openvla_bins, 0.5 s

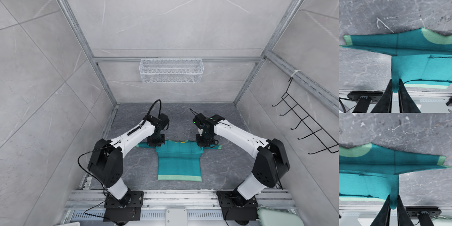R 204 206 728, 0 66 75, 100 -1 1, 11. L -78 205 727, -1 65 76, 100 -2 3, 11. Camera 799, 0 -64 -77

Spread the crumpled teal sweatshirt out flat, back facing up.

127 95 161 129 128 128 0 129 95 161 129 128 128 0
